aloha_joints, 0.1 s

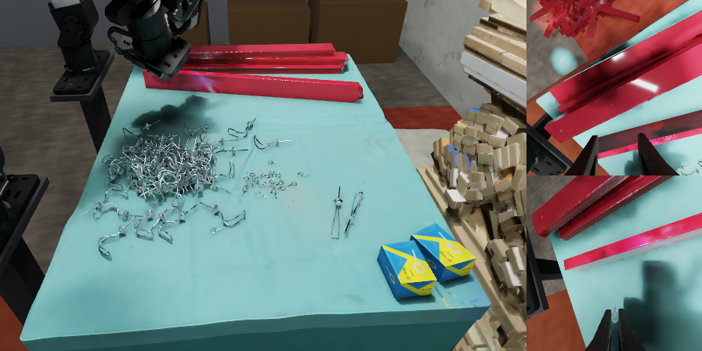R joints 46 93 54 -25 -25 -7, 199 80 72, -3 58 -81, 85 -41 -33, 7. L joints 0 80 61 -68 -4 -60, 235 244 113, 4 7 -100, 87 -49 0, 37. Camera 331 -604 391, 6 76 -64, 100 -7 0
[0.006, 1.396, 1.057, -1.191, -0.069, -1.047, 0.39, 0.805, 1.621, 0.940, -0.430, -0.443, -0.114, 0.07]

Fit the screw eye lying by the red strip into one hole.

[0.006, 1.396, 1.057, -1.191, -0.069, -1.047, 0.39, 0.786, 1.761, 1.211, -0.664, -0.567, -0.014, 0.02]
